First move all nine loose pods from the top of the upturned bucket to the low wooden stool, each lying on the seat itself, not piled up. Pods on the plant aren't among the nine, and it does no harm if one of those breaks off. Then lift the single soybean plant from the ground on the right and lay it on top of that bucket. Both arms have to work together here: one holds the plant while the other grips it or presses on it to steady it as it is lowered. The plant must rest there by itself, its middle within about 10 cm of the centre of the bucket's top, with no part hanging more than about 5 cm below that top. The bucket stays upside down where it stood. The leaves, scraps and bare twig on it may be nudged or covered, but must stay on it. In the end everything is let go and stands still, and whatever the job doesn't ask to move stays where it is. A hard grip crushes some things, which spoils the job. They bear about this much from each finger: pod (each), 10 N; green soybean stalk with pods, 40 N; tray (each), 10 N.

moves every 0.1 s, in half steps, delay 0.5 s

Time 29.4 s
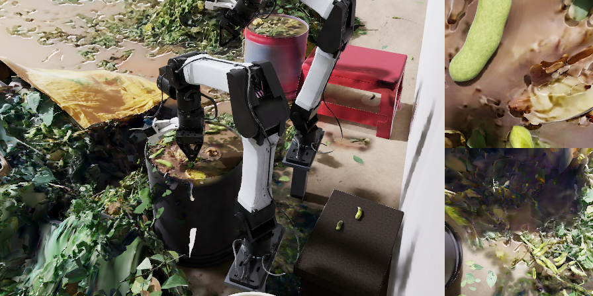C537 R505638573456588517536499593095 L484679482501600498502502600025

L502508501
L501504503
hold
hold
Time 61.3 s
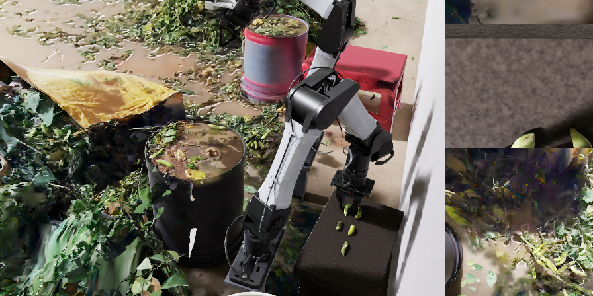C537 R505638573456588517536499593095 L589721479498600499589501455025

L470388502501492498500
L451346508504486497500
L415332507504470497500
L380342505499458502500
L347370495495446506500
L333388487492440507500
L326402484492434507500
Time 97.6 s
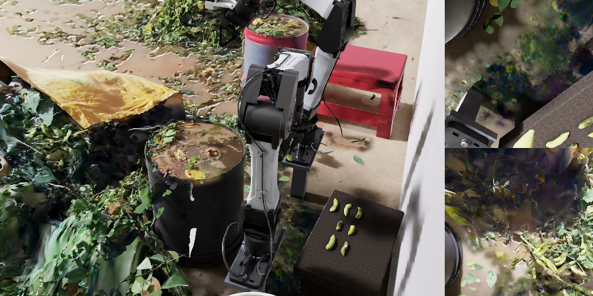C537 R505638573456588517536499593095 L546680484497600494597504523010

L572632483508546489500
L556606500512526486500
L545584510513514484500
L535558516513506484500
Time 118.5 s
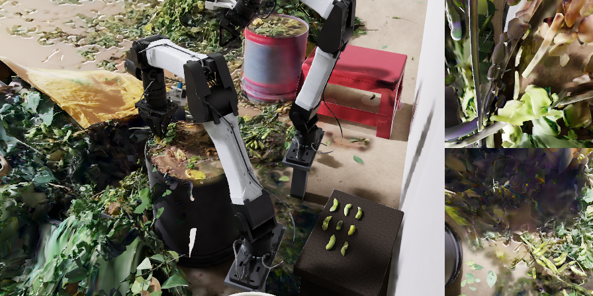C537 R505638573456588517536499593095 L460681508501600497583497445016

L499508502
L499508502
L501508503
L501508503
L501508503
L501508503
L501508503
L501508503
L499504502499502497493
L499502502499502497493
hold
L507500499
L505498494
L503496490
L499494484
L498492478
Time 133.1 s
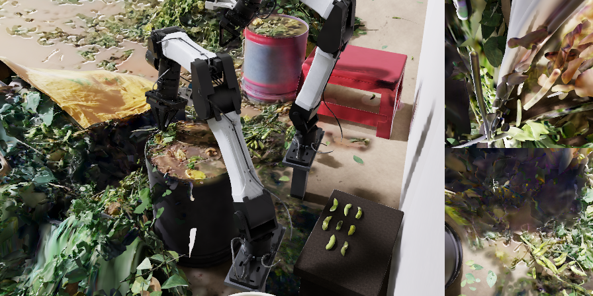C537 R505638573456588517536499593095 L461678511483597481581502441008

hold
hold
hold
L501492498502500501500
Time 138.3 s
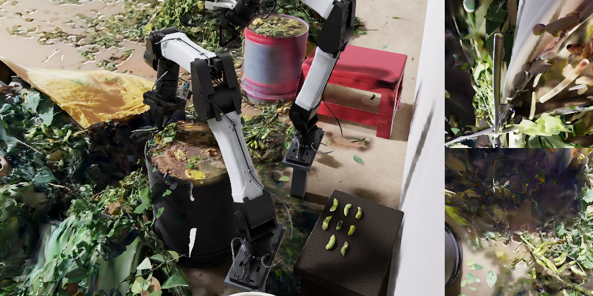C537 R505638573456588517536499593095 L459678510482597482587506450000

L496502460503460495500
L499500459500466496500
L503500456498472495500
L505500460498478495500
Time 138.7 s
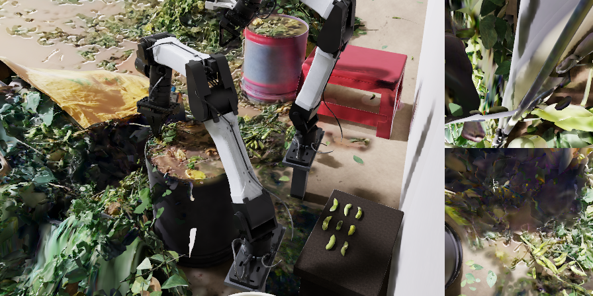C537 R505638573456588517536499593095 L458680505488597478596506474000

L504500462499482493500
L503498472499486493500
L501498480501490494500
L505488491505496494500
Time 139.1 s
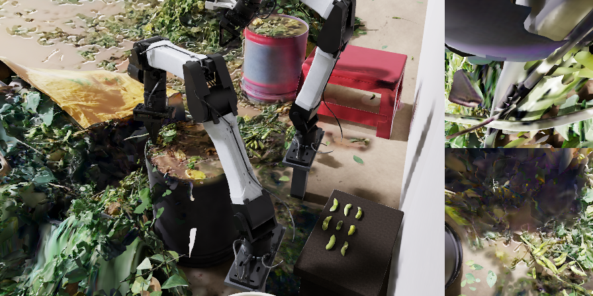C537 R505638573456588517536499593095 L457681498493597477599505492000

L511476497512498495500
L512460495520500492500
L509450491527500492500
L503450486530500491500
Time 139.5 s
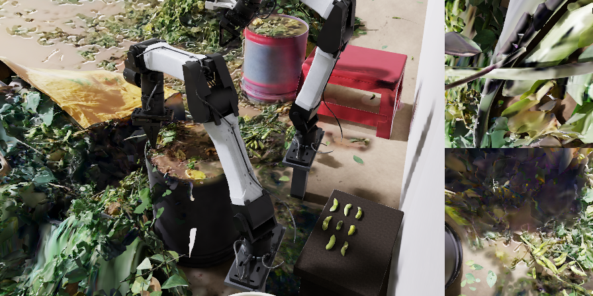C537 R505638573456588517536499593095 L457680493496597476600504499000

L498452486530500491500
L501472489521500491500
L503490495514502490500
L504502500509502491500
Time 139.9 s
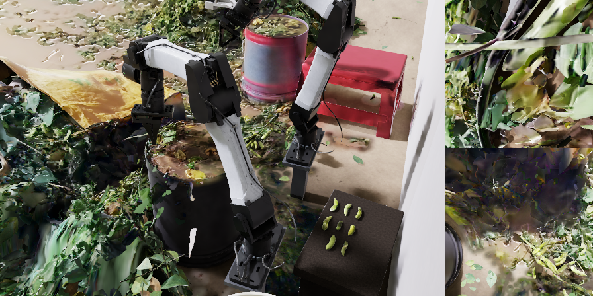C537 R505638573456588517536499593095 L458676493496598483600504500000

L504506502505502491500
L501504503504502493500
L499502502505502496500
hold
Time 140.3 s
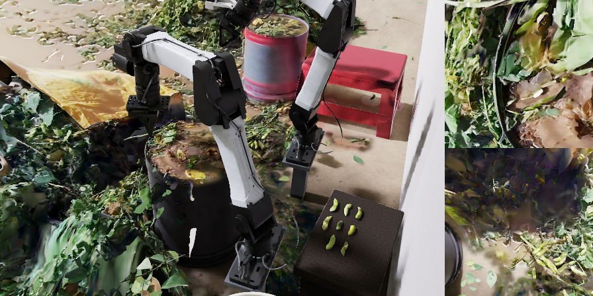C537 R505638573456588517536499593095 L457668491497600496600503503000

hold
hold
hold
hold
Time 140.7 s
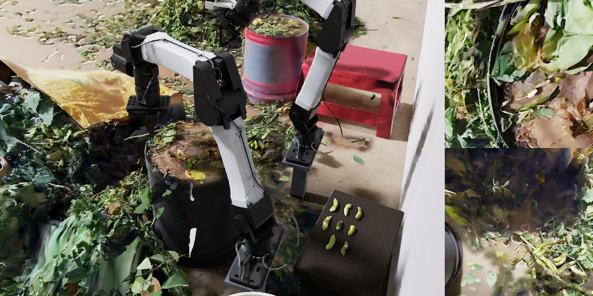C537 R505638573456588517536499593095 L458668491499600498600501502000

hold
hold
hold
hold
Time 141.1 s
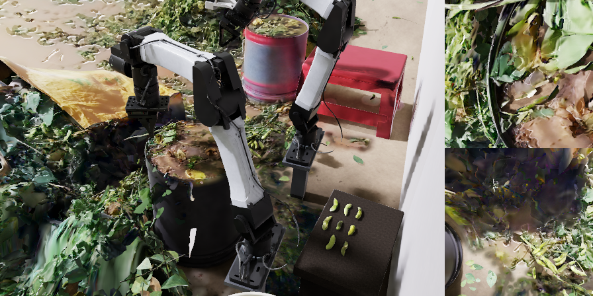C537 R505638573456588517536499593095 L458668491501600499600499502000

hold
hold
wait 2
L505502507498486499522
L510502514498472499522
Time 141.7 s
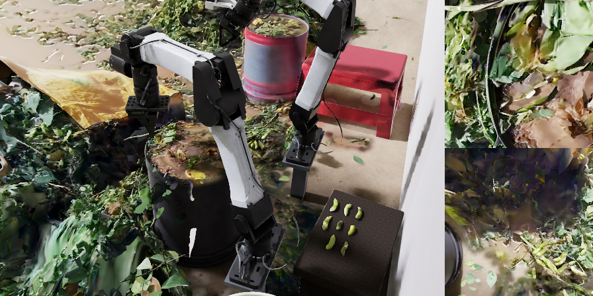C537 R505638573456588517536499593095 L458668491501600499600499502000

L523502525498446499516
L532504535498428499500
L542504545498414499500
L543504547498406499500
L541504546498398499500
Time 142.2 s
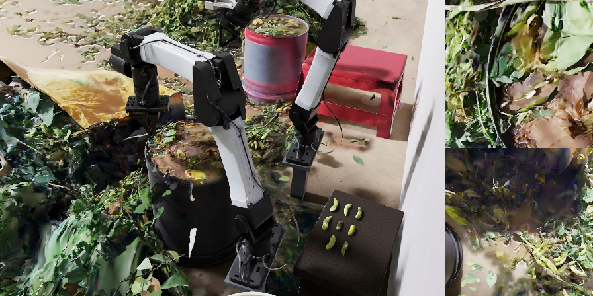C537 R505638573456588517536499593095 L458668491501600499600499504014

L539506545498394499500
L539506545498394499500
L540506544498394499500
L540506544498394499500
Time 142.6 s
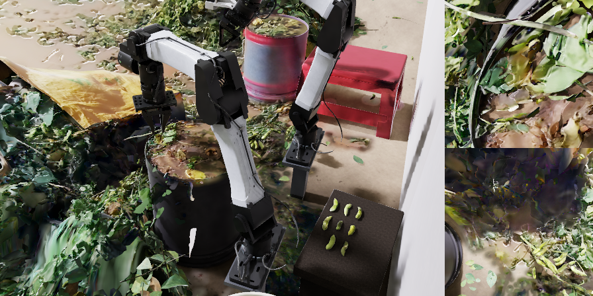C537 R505638573456588517536499593095 L462668495501600499594500534022

L539506543498396499500
L533506535498410499500
L527506530496422500500
L516506517496446500500
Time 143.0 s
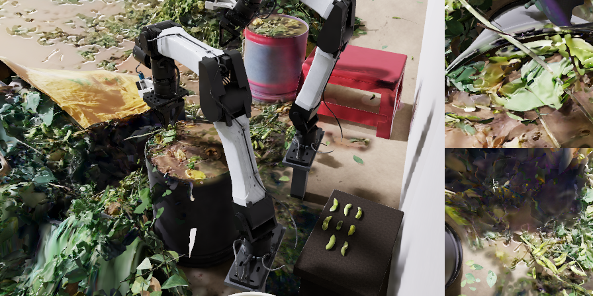C537 R505638573456588517536499593095 L468668502501600500568500573022

L509506509496466500500
L506506501494482499500
L504506500494490499500
L505506498494494499500
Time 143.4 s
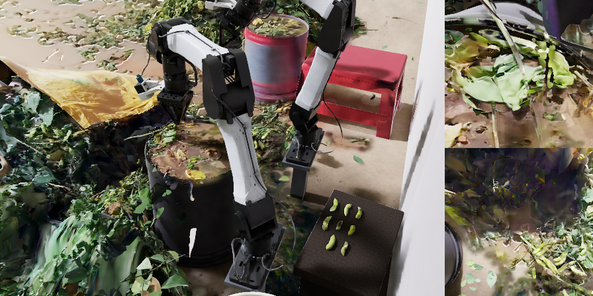C537 R505638573456588517536499593095 L474668509501600501526499597022

L506506497493496501500
L506506497494498499500
L505504498
L502502496
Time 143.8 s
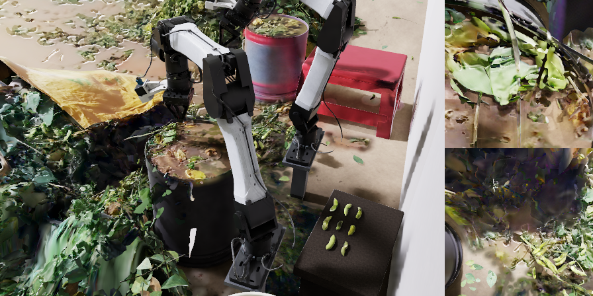C537 R505638573456588517536499593095 L475668510501600501513498599022

hold
hold
hold
hold
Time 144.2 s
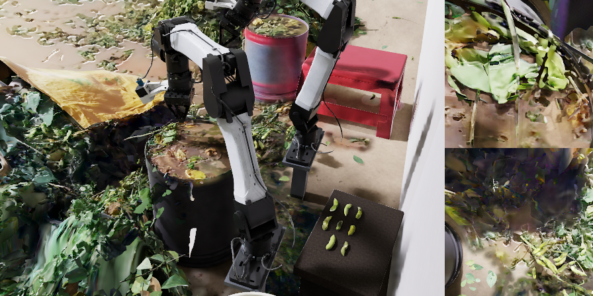C537 R505638573456588517536499593095 L476669511502600500511500599022

hold
hold
L510506503504502502500
L521512507507502504500
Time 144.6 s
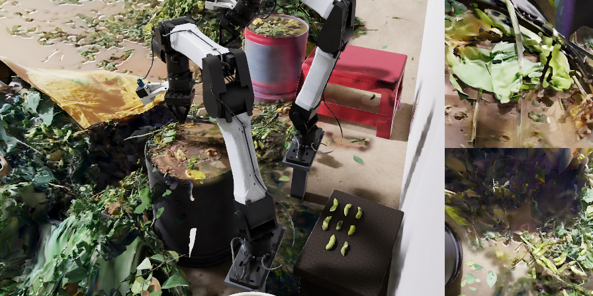C537 R505638573456588517536499593095 L476669510502600499510501599022

L521524507507502504500
L510522507509500505500
L497522510511498506500
L495528506509496505500
L496528503507498504500
L496524503507498504500
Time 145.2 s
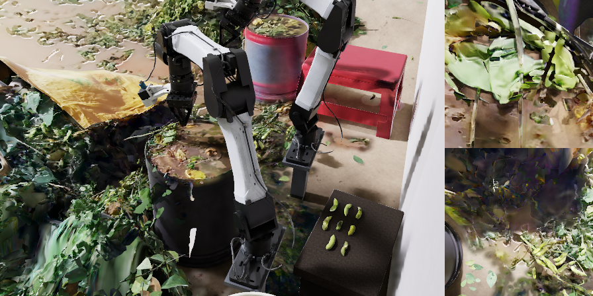C537 R505638573456588517536499593095 L479673510503600496513503599022

L497516501507498504500
L498512499507498504500
L498502499507498504500
L498500499507498504500
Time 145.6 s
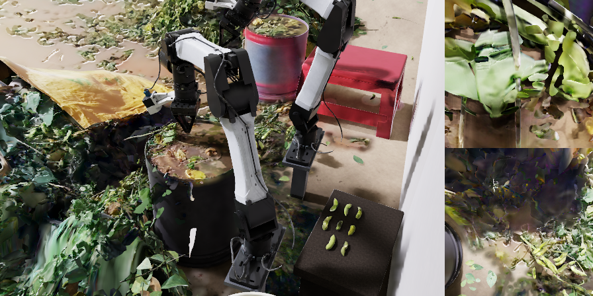C537 R505638573456588517536499593095 L480678510503600496512503599022

hold
hold
hold
hold
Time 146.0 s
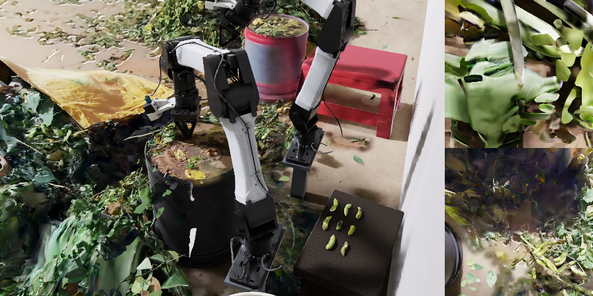C537 R505638573456588517536499593095 L480682510502600496512503599022

hold
hold
L498500499500500500484
L500498500500500500484
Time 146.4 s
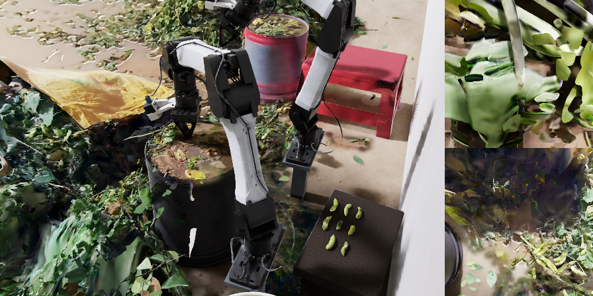C537 R505638573456588517536499593095 L480682510502600497512502599022

L501498498498500499493
hold
hold
hold
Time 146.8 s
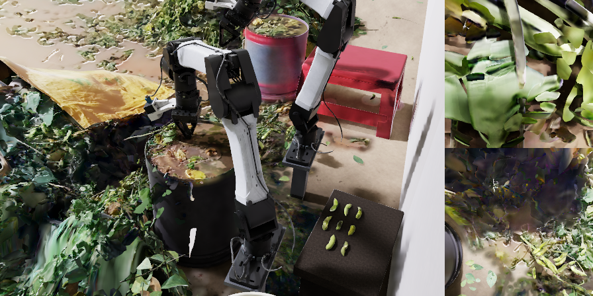C537 R505638573456588517536499593095 L480682510501600499512501599018

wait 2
L502498501500506500500
L500498504500512500500
L502498510500520500500
L502498513500528500500
L503502515500534500500
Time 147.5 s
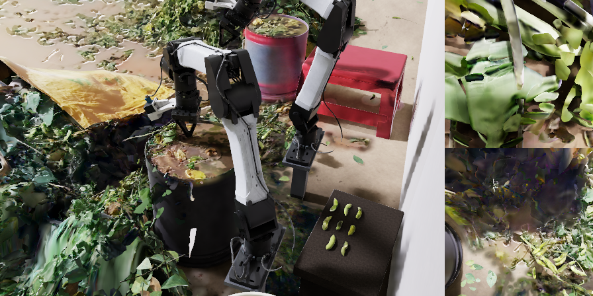C537 R505638573456588517536499593095 L480682510501600499512501599003

L505506516500540500500
L505510516498540499500
L505510516498538499500
L503510515498532499500
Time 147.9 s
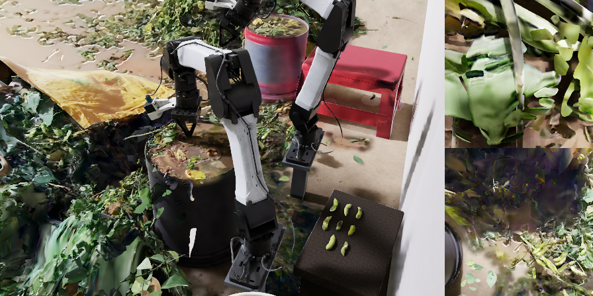C537 R505638573456588517536499593095 L480681510501600499516501599003

L504510513498526499500
L502510510498520499500
L500510509498514499500
L500510509498510499500
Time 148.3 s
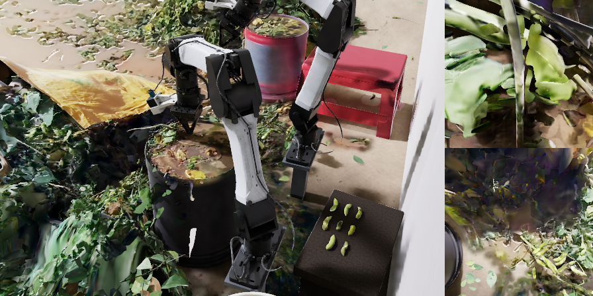C537 R505638573456588517536499593095 L480680511501600500532500595003

L500510509498506499500
L500510509498506499500
L501510507
L500504504
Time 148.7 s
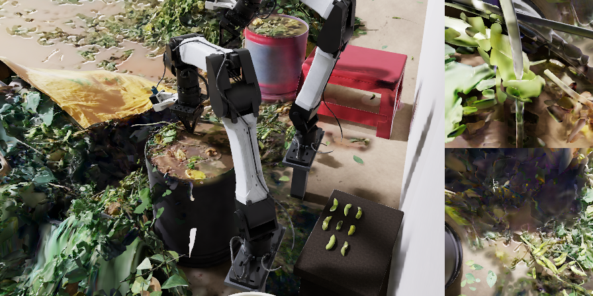C537 R505638573456588517536499593095 L481680512501600499540500592003

hold
hold
hold
hold
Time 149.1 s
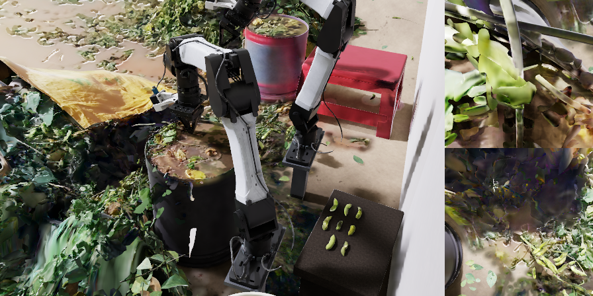C537 R505638573456588517536499593095 L481681513501600499542501591003

hold
L500500500500500500511
L500500500500500500511
L500500500500500500506
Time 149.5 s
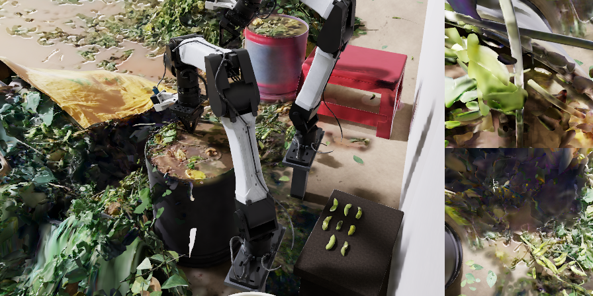C537 R505638573456588517536499593095 L481681513501600499543501590003

hold
hold
hold
hold
hold
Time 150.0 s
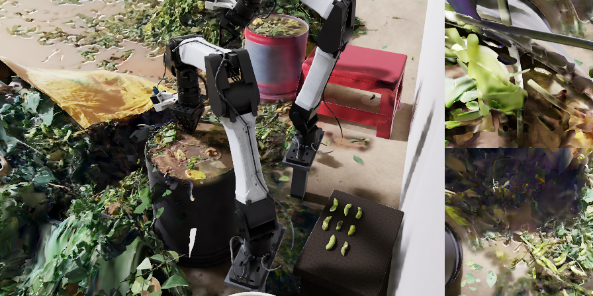C537 R505638573456588517536499593095 L481681513501600499543501590013

L500476500
L500450500
L495438497500504500500
L492440489498510499500
L491462479493532496500
L487480477490552497500
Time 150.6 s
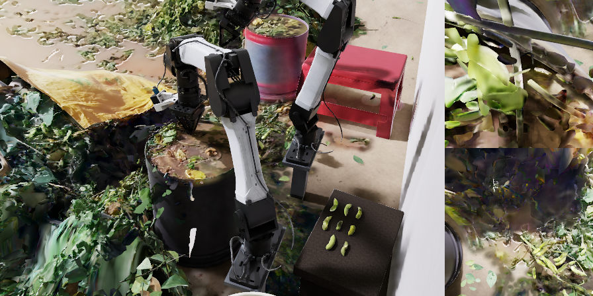C537 R505638573456588517536499593095 L481681513501600499543501590013

L477492475492570498500
L467494476496582503500
L461492480500588504500
L458488485502594505500
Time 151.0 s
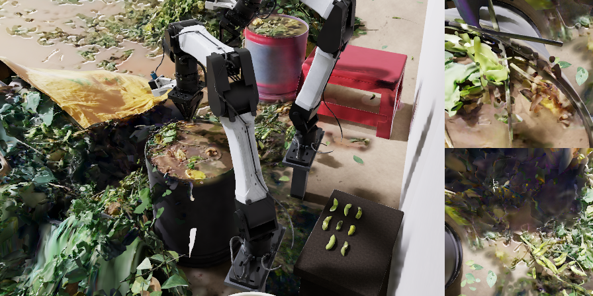C537 R505638573456588517536499593095 L480671516499600503547498588013

L457486487502596505500
L456488489502596505500
L457492487501598507500
L459494488501598507500
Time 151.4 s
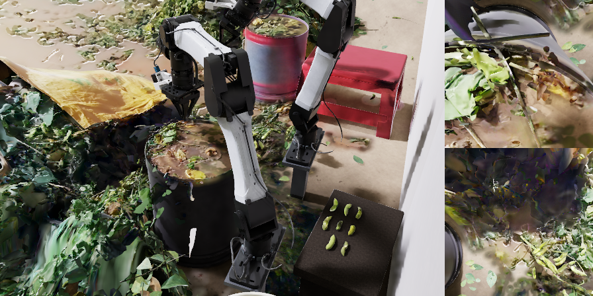C537 R505638573456588517536499593095 L477669513500600501572500569013

L460494490501598507500
L458496494500598509500
L458506494499596506500
L458518494495592504500
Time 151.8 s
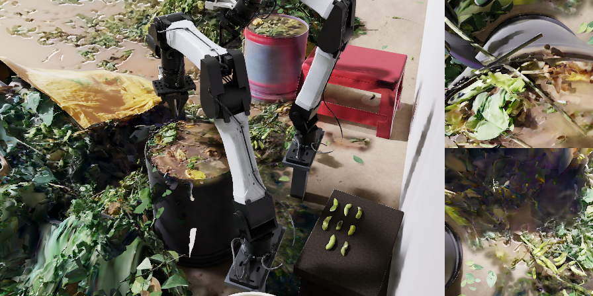C537 R505638573456588517536499593095 L469666511497600503597502526013

L462524498495578502500
L468524501496566500500
L480516503498544499500
L488506501501526498500
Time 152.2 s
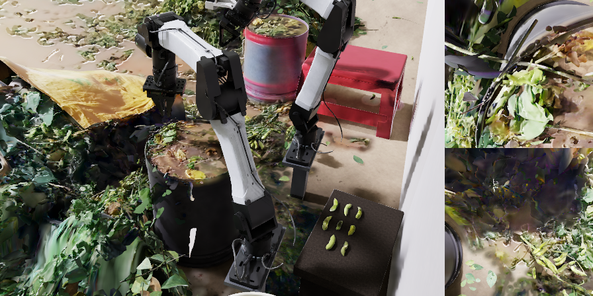C537 R505638573456588517536499593095 L464665510495600505598506479013

L493500501503512499500
L494500499503506499500
L495502497
L495502497
